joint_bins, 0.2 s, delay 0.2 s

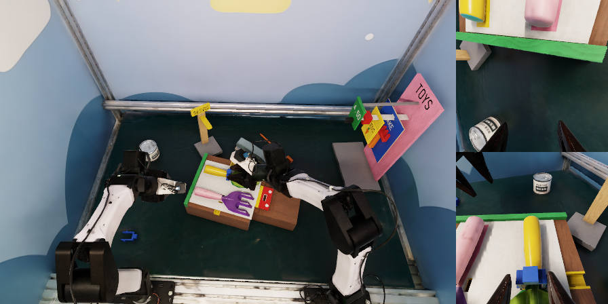R joints 29 111 67 9 -42 -23, 378 34 122, 21 88 -42, 97 -25 -4, 35. L joints 3 79 54 -38 19 95, 321 263 117, 43 -31 -85, -88 5 -47, 53. Camera -100 17 963, 56 4 -83, 4 -100 -1

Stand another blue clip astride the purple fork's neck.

135 115 116 110 122 192 93 122 121 116 113 88 111 138
